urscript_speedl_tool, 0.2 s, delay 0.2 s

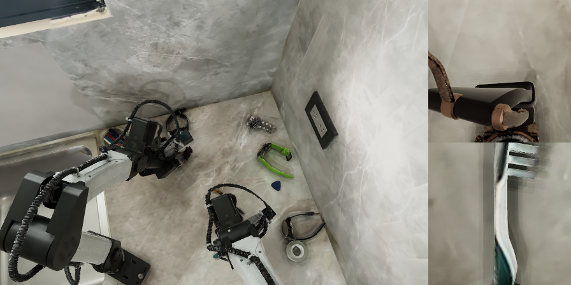R 67 851 65, 13 99 10, 62 0 -78, 10. L -111 843 294, 48 83 28, 50 1 -87, 48. Camera 864, 0 93 38, 100 0 0

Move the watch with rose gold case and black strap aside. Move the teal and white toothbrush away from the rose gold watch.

speedl(in_tool([-0.015, 0.076, -0.039, 0.01, 0.01, -0.18]), a=5) # right
rq_move(241) # right
speedl(in_tool([0.025, 0.091, -0.100, -0.04, -0.03, 0.04]), a=5) # left
rq_move(138) # left
